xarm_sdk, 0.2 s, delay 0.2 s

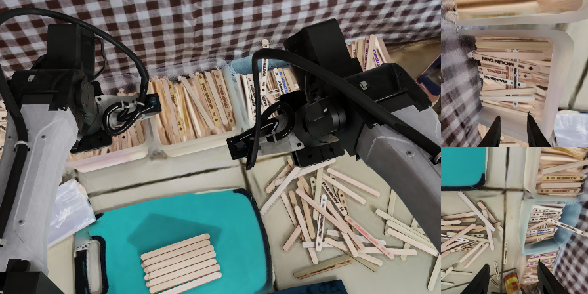R 415 -174 179, 36 3 -93, 93 9 36, 50. L 536 132 116, 36 2 -93, -93 -3 -36, 26. Camera 147 6 758, 42 -10 -90, -22 -97 1
right.set_servo_cartesian([414.6, -174.3, 179.0, 158.7, 0.2, 95.5])
right.set_gripper_position(459)
left.set_servo_cartesian([535.8, 132.3, 116.1, -158.8, 0.3, -87.7])
left.set_gripper_position(242)

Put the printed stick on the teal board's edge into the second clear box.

left.set_servo_cartesian([498.8, 131.0, 155.8, -158.9, 1.0, -86.8])
left.set_gripper_position(303)
